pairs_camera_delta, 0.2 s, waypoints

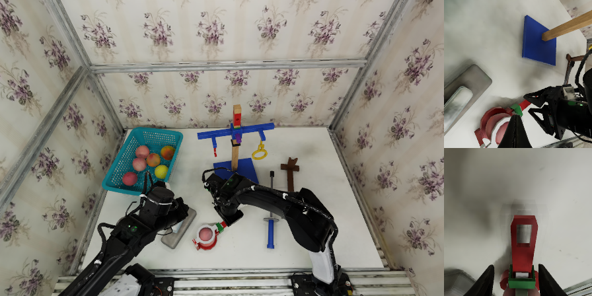R 15 279 895, -10 66 75, 60 64 -48, 46. L -128 210 797, 40 -1 92, 76 -55 -34, 0. Camera 923, -1 -63 -78

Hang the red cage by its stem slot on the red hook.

R: position x=+2 y=+22 z=+20 rotation rx=-0.4 ry=+0.7 rz=-0.5 grip=-1
